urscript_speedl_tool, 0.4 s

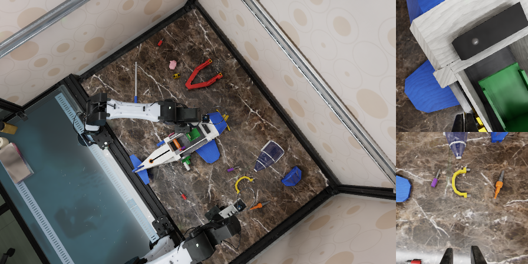R 110 1089 -129, 39 85 35, 65 0 -76, 17. L -44 1234 225, 24 97 0, 3 -1 -100, 2. Camera 1346, 0 99 15, 100 0 0

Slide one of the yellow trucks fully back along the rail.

speedl(in_tool([0.000, 0.000, 0.000, 0.00, 0.00, 0.00]), a=5) # right
rq_move(210) # right
speedl(in_tool([-0.025, 0.014, -0.006, 0.00, 0.00, 0.00]), a=5) # left
rq_move(252) # left
